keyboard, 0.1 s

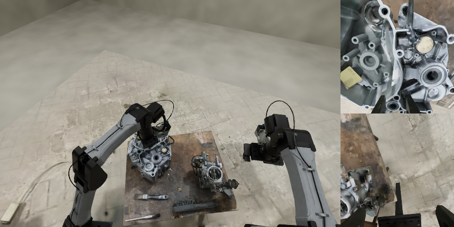R 364 655 300, 4 98 20, 99 -1 -14, 91. L -88 725 402, 5 100 6, 50 2 -87, 27. Camera 893, 1 78 63, 100 -2 0

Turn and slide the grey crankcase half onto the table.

R> d1 f1 w1 L> x1
